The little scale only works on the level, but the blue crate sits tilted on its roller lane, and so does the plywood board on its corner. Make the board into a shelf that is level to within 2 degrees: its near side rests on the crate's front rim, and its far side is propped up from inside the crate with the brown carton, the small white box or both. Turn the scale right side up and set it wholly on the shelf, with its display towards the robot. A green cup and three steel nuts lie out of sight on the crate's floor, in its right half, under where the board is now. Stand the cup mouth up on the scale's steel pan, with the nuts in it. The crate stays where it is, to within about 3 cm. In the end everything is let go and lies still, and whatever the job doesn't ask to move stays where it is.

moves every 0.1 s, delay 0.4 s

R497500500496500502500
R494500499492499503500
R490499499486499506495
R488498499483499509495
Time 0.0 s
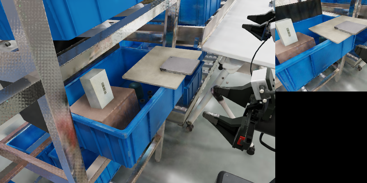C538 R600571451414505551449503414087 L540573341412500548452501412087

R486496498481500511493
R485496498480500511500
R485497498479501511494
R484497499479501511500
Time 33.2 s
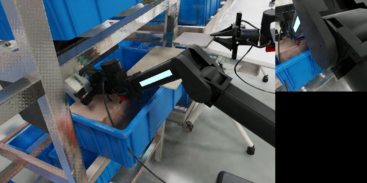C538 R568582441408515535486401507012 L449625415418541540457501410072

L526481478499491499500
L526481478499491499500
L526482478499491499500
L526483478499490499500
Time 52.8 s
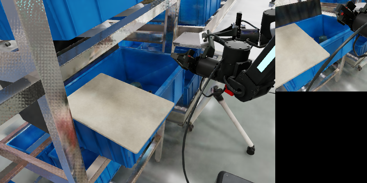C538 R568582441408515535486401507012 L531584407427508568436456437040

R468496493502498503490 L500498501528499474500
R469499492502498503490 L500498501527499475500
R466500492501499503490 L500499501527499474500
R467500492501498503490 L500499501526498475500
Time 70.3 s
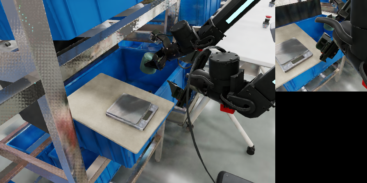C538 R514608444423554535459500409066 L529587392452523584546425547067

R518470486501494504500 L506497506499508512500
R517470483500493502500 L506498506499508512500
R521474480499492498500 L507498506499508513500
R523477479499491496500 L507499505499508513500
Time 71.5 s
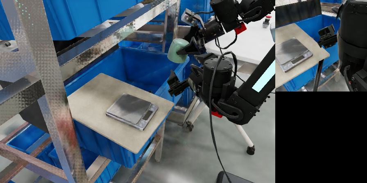C538 R538587425422562512486501401066 L537586400477510597585454525078

R506489493499496498500 L506501501501505511506
R507487492499496499500 L507501501501506512500
R503488494 L505500500500504509500
R500489497 L505500500501504509500
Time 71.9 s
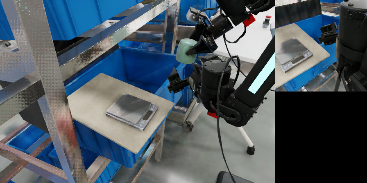C538 R543584420427569504494500400066 L540586401483507598591463518080

R498491500 L506501500501505510500
R497490500 L507501500501505511500
R497490500 L505501499501504509500
R497490500 L505501499501504509500
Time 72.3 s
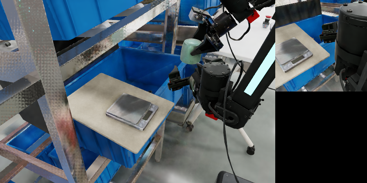C538 R546583417430571501498499400066 L542586401490505599596474511083

R497492500 L506502499501504510500
R498495500 L504501499501502507500
R499497500 L501501499500501504500
R499498501
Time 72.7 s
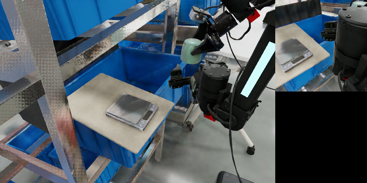C538 R546582417429570501498499400066 L545586402496502600599483504083

hold
L499502499
L498501499
L499501499
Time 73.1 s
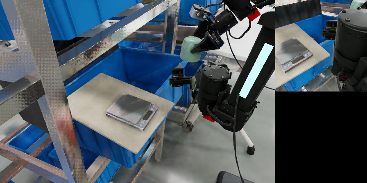C538 R545581417428569501498499400066 L546586402499501600599489501083

hold
hold
hold
L500501512503499501500
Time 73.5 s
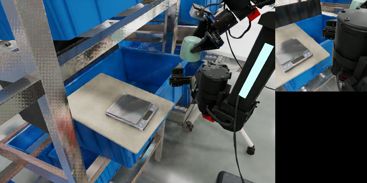C538 R545581418428569501498499400066 L546586402499502600599490501083

L500501524505499503500
L500498520505499503500
L500496518504500502500
L498497519503499501500
L499498520
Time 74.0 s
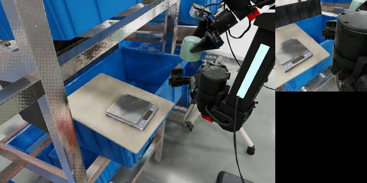C538 R545581418428569501498499400066 L546588406498500600600491502083

L500498516502500500500
L499499513
L500500511
L500499510
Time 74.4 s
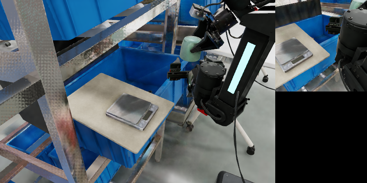C538 R545580418428569501498499400066 L546587413499496600600494501083

L499500509
L499500509
L500500508
L500500507
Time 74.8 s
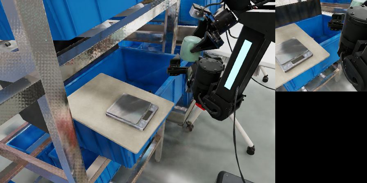C538 R545580418428569501498499400066 L546586417499495600600494501083

L500500504500499499494
L500501502500499500494
L500501501500500500488
L500501501500500499488
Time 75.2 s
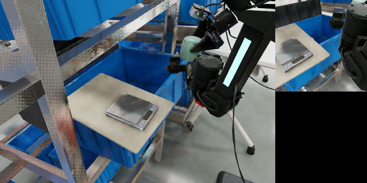C538 R545580418428569501498499400066 L546586420499495600600494501083

L500500501500500499488
L499500501500500500488
L499500501500500500494
L499500500500500500494
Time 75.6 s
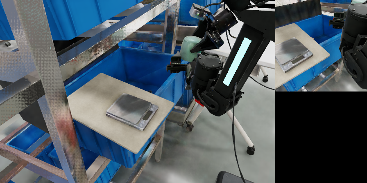C538 R545580418428569501498499400066 L546586420499495600600494501069

L499501500500500500494
L500501500500500500504
hold
hold
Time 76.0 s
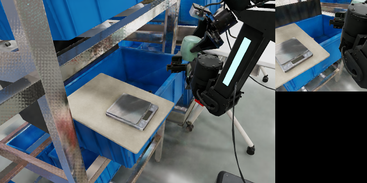C538 R545580418428569501498500400066 L546586420499495600600494501069

R501501499500500499521
R501501499500500499521
R501502499500500499514
R502503500 L500496500
R502503500 L500496500
R501503500 L500496500
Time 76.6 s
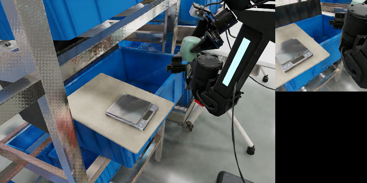C538 R545580418427568501498500400084 L546588420499496600600493501069

R501502500 L500497500
R504498500 L501508499
R507494501 L501519498
R509491501 L503528495498499495500
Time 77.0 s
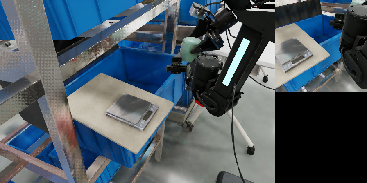C538 R545580418428569501498500400086 L546587420499496600600493501069

R509490502 L505529492496497490500
R510491502 L506523490494495486500
R510491503 L507518490493495484500
R504496504499500501494 L506514491493495484500
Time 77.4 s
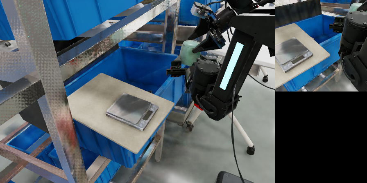C538 R547578418428569501498500400086 L546593419498496600600492502069

R498502505499500501494 L505515492493495484500
R493507506499500500488 L505514493494496486500
R490509507498501501488 L505512494495497488500
R484514512497501501488 L504507497498497482500
